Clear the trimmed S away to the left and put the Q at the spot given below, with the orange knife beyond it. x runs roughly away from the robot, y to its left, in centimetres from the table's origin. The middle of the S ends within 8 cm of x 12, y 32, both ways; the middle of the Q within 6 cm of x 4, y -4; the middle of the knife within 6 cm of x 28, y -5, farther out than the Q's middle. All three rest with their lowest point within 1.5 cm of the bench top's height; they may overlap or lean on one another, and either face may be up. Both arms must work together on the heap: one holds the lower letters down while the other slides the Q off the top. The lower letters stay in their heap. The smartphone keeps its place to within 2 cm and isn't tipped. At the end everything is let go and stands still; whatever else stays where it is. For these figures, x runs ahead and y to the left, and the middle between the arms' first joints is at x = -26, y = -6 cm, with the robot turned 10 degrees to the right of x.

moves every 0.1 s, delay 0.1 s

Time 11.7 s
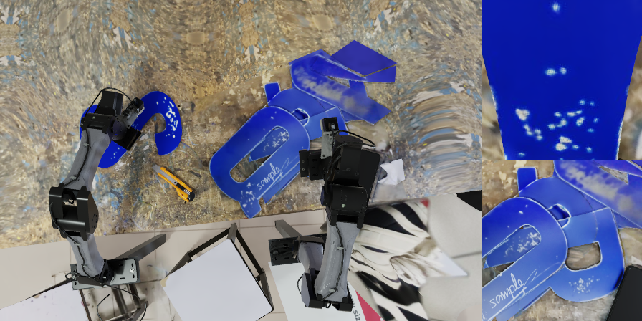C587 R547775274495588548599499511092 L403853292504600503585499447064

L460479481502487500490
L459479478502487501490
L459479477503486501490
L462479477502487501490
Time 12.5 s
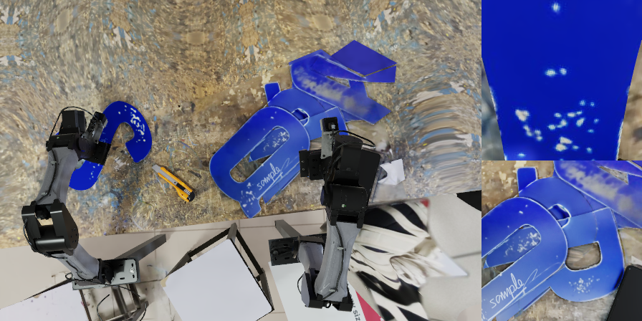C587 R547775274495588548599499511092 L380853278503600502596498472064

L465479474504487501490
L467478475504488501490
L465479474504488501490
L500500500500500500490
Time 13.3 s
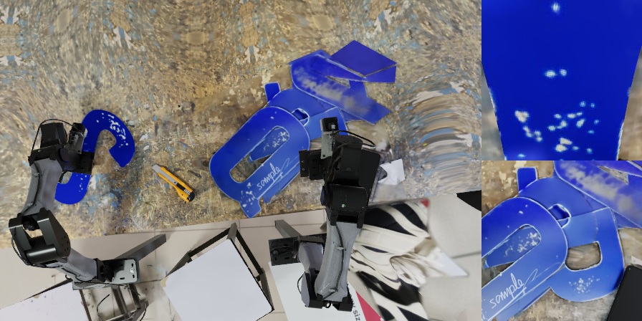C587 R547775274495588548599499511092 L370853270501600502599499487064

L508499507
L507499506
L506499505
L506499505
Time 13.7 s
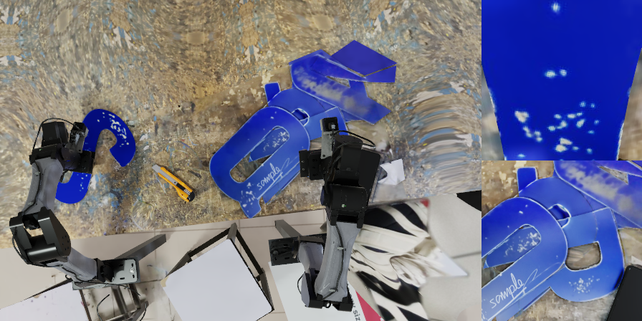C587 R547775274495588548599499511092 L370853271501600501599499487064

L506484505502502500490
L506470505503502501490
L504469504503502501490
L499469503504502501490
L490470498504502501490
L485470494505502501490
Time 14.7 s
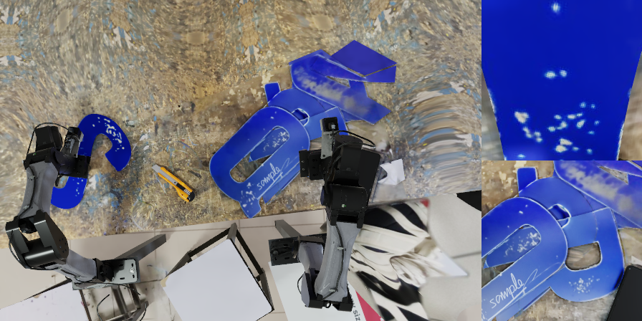C587 R547775274495588548599499511092 L366853265502600499599498488064

L474472485506505501490
L478473487507506502490
L481475490507507502490
L480476489507506502490
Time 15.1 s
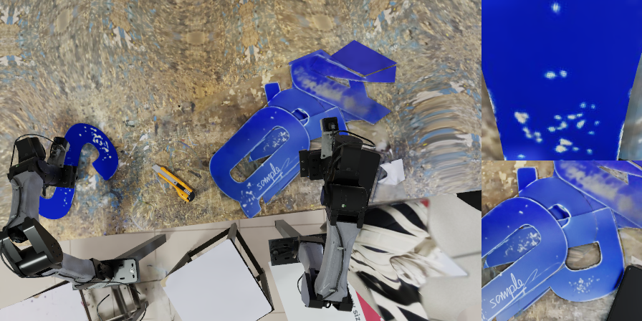C587 R547775274495588548599499511092 L357853258502600498599497489064

L482475493507505502490
L485478496507505502490
L489480497507505502490
L490482497507505501490
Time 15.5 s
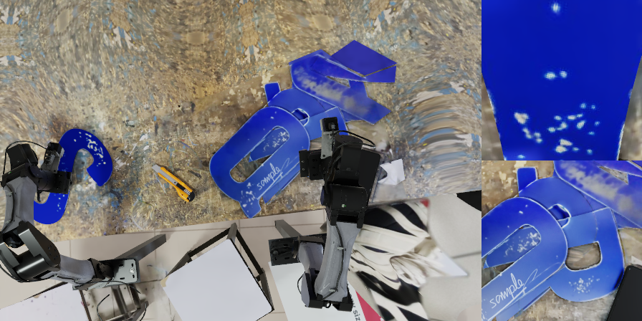C587 R547775274495588548599499511092 L352853255502600499599498488064

L489483497506504501490
L490484497506503501490
L493487498506503501490
L495490499505503501490
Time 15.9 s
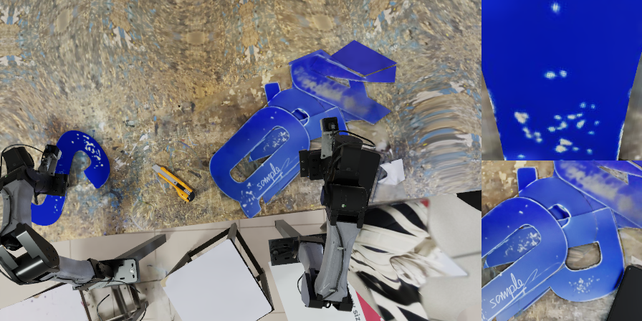C587 R547775274495588548599499511092 L350853253502600500599498487064

L496491500505503501490
L496491500504503501490
L496491499504502500490
L497490498504502500521
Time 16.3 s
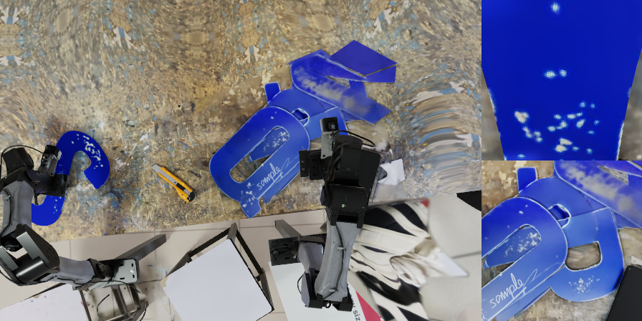C587 R547775274495588548599499511092 L350853253501600501599499486064

L497489498504502500521
L496489498504502500517
L496489499503502500500
L497489499503502500500
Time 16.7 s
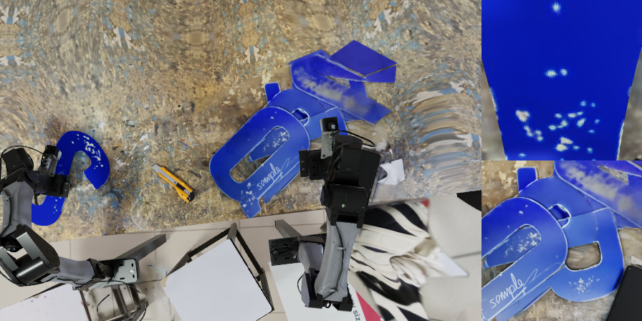C587 R547775274495588548599499511092 L350853253501600501599499486083

L497489500503502500500
L497489500503502500500
L498489500503502500500
L500490501503502500500
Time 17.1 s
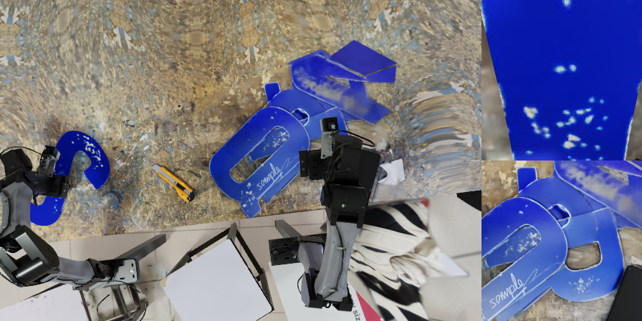C587 R547775274495588548599499511092 L349853253501600502599499486083

L502490502503502500500
L502491503
L502493502
L502497501
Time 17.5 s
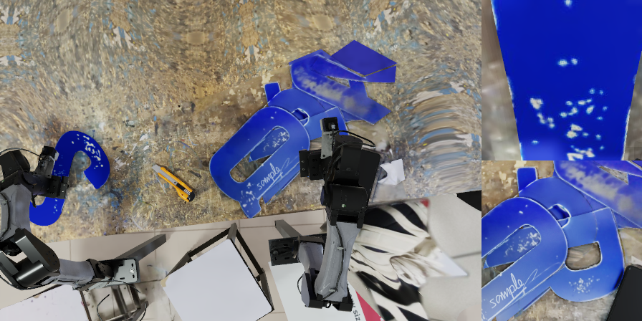C587 R547775274495588548599499511092 L349851253501600504599500484083

L502499500
hold
hold
hold
hold
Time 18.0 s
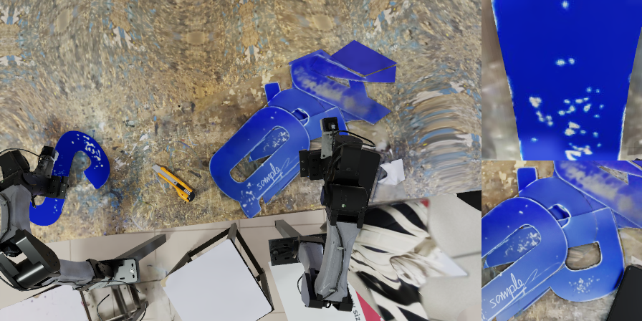C587 R547775274495588548599499511092 L349851253501600505599500484083

hold
hold
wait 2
L499493501
L499487501
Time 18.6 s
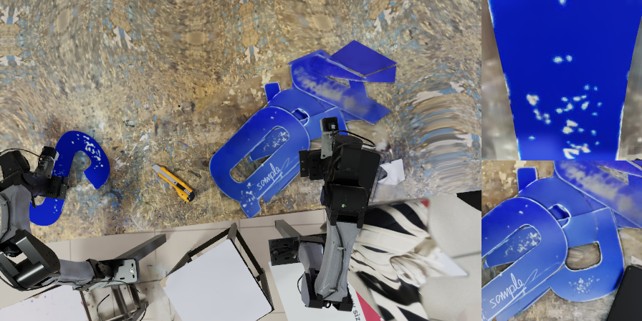C587 R547775274495588548599499511092 L349851253502600504599499484083

L503471501501497501500
L506456503503495501500
L526456503506488501500
L546464501507482500500
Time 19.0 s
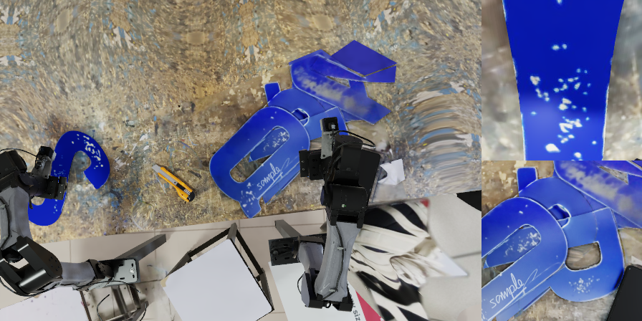C587 R547775274495588548599499511092 L350843253501600506599500487083

L561481498506479498500
L564496494504475497500
L558506494504473497500
L552508497505472499500
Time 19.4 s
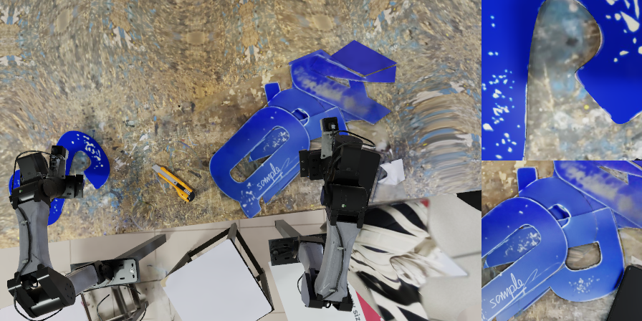C587 R547775274495588548599499511092 L369834253500599514600501499083

L546507502507471501474
L541506507510471503474
L539506510511471505486
L538506510511471505500
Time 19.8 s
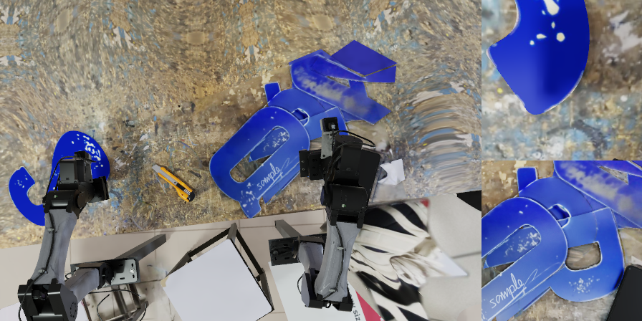C587 R547775274495588548599499511092 L389836250499599515598498518058

L537505511511471506500
L536505511512471506500
L537507511512471506500
L538509512511471507500
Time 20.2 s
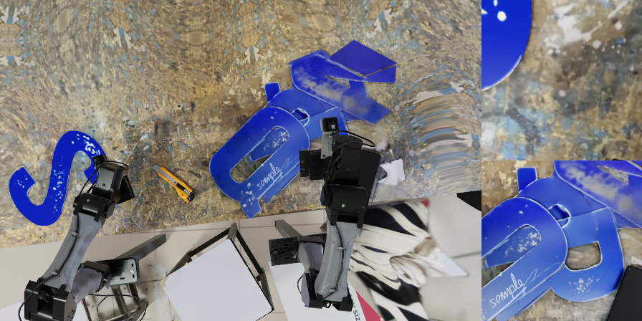C587 R547775274495588548599499511092 L405836250492598520593500536058

L540507514511470507500
L543503518513470507500
L545501517514470507500
L542503511512470508500
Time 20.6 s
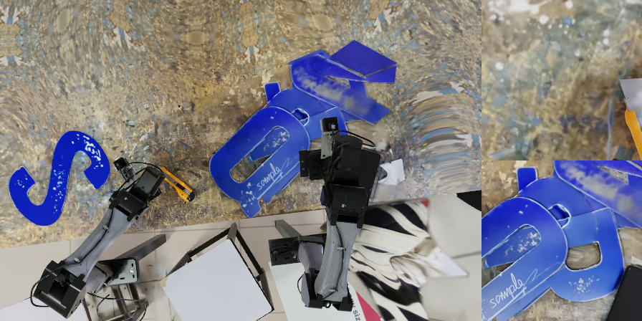C587 R547775274495588548599499511092 L422839251484596524584501554058

L537504507510472509500
L532505506509474510500
L523505504508477510500
L517505503507480511500
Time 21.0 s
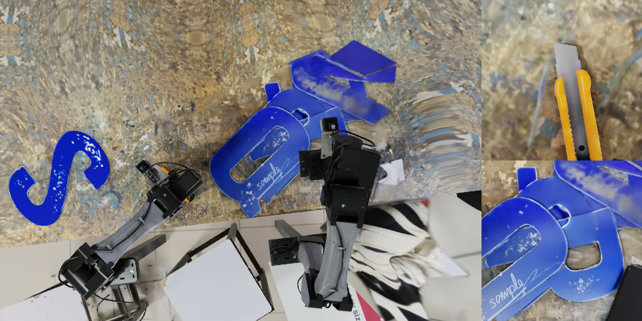C587 R547775274495588548599499511092 L440840253476594526571499570058

L507504502505486510500
L502504502504490509500
L495504502503494509500
L492504502503496509500
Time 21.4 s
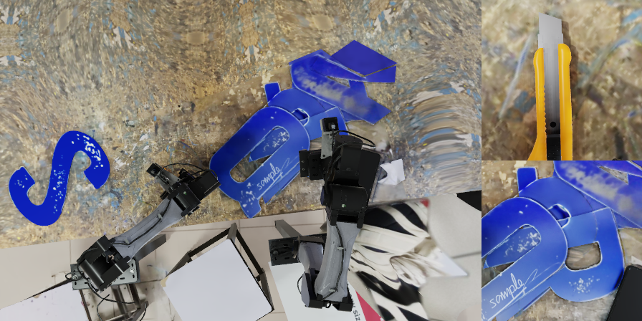C587 R547775274495588548599499511092 L446840253471593525562498579058

L492505503503498508500
L492505503503499508500
L492505504503499508500
L492505504502500508500
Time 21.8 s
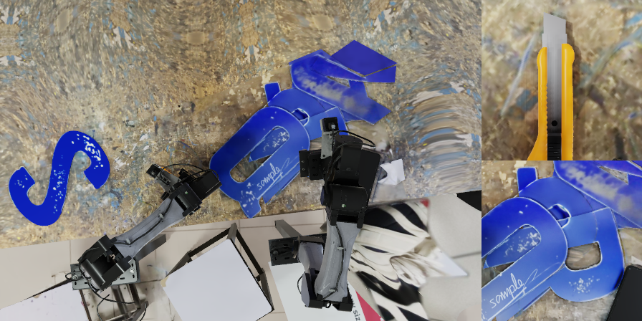C587 R547775274495588548599499511092 L446840253470592525560498580058

L493504503502500507500
L496502503502500504500
L498499502
hold
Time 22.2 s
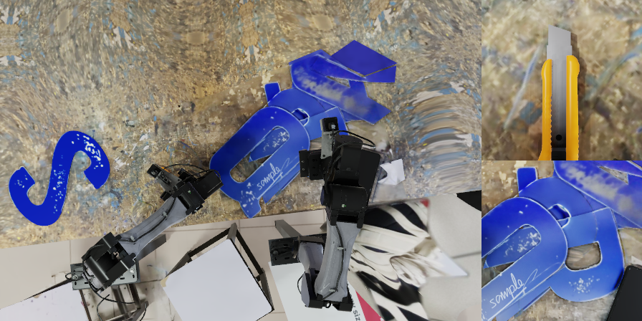C587 R547775274495588548599499511092 L444841254464590526560500580058

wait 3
L498506501
L496511502
L493518504
L492523505
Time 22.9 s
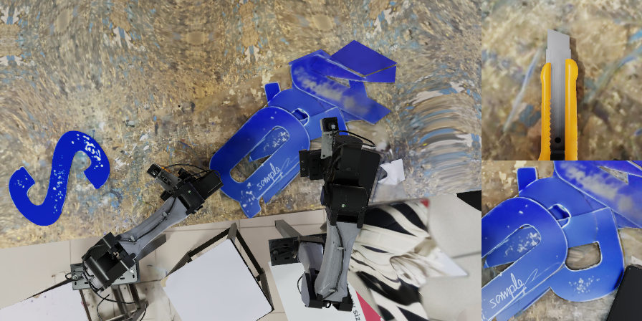C587 R547775274495588548599499511092 L444841254464589527560500580058

L491525506
L492522508
L494518508
L495516506
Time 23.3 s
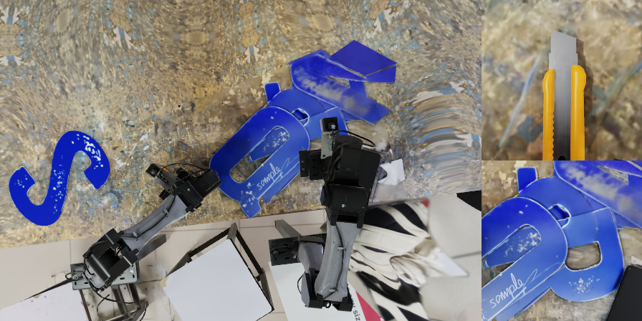C587 R547775274495588548599499511092 L442846255463589526559501581058

L494516505
L493516505
L492516506
L493515505
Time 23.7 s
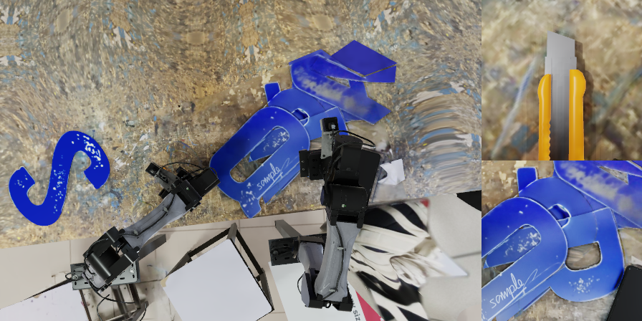C587 R547775274495588548599499511092 L442848256464589526559500581058

L494512504
L496510503
L496509503
L495508502
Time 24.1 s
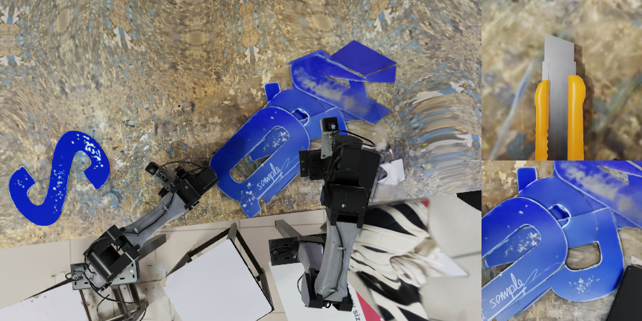C587 R547775274495588548599499511092 L441850256464589527559500581058

L495508502
L496507502
L498504502
L500502501
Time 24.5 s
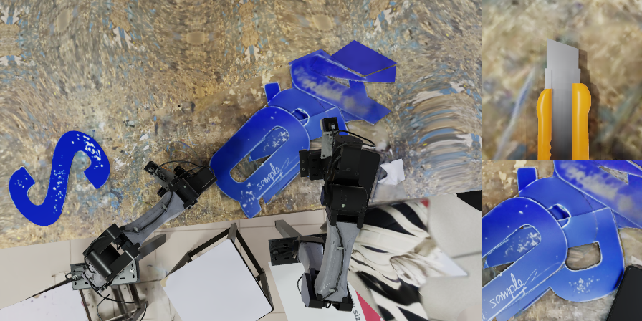C587 R547775274495588548599499511092 L440851257464589526560500580058

hold
hold
hold
hold
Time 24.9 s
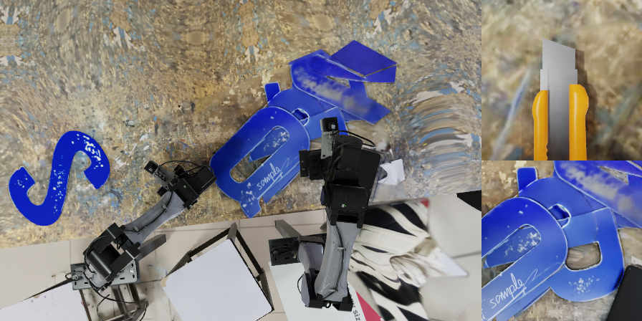C587 R547775274495588548599499511092 L440852257464589527560500580058

L500499499499500501460
L500499500499500501460
L500499500499500501472
L500499500500500500485
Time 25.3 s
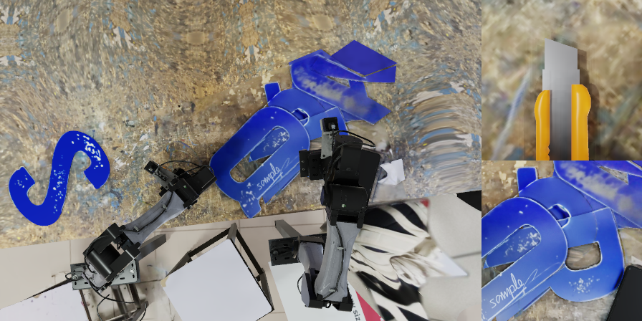C587 R547775274495588548599499511092 L440852257464589527560500580027

L500499500500500501485
L500499500499500501485
L500492500
L500485500
L499475506500507500490
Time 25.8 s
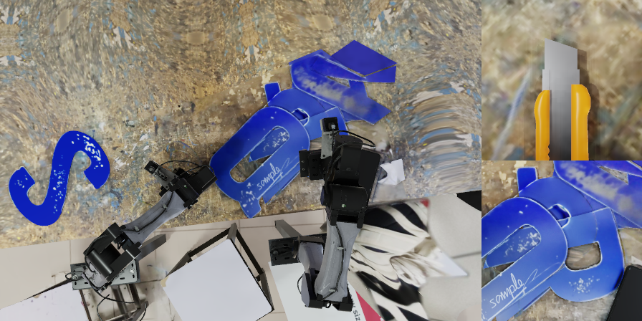C587 R547775274495588548599499511092 L440852257464589526560501580027

L499465512500514499490
L497463523501521499490
L498460534503527497490
L499466542504531496490
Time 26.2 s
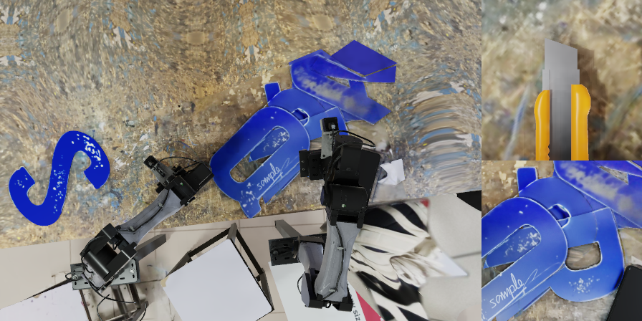C587 R547775274495588548599499511092 L438848259464590526569506572027

L502474547505533495490
L505481549505534495490
L507485548505536494490
L509486548504537493490
